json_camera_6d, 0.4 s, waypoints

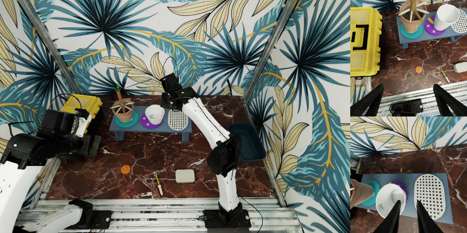R -30 -69 848, -20 -2 98, 97 13 20, 31. L -327 96 653, 8 8 99, 99 14 -9, 91. Camera 882, 2 -62 -78
{"right": {"position": [-0.030, -0.069, 0.848], "rotation": [0.133, -0.991, 0.012, 0.970, 0.133, 0.205], "gripper": 0.031}, "left": {"position": [-0.327, 0.096, 0.653], "rotation": [0.151, -0.986, 0.067, 0.985, 0.144, -0.094], "gripper": 0.091}}

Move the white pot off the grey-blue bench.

{"right": {"position": [-0.045, -0.056, 0.874], "rotation": [0.128, -0.991, 0.022, 0.976, 0.130, 0.172], "gripper": 0.032}, "left": {"position": [-0.327, 0.096, 0.654], "rotation": [0.145, -0.987, 0.063, 0.986, 0.139, -0.089], "gripper": 0.091}}
